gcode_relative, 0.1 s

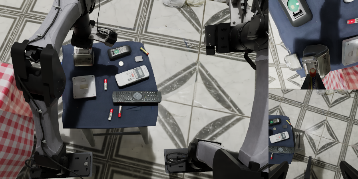R 277 -269 310, 50 1 -86, 4 -100 1, 92. L 411 140 91, -2 8 -100, -99 14 3, 9. Camera -43 -28 814, 36 0 -93, -4 -100 -1

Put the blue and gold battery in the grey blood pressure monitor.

T2 G91 G1 X2.0 Y1.9 Z-0.8 A0.1 B0.2 C1.2 S0.0
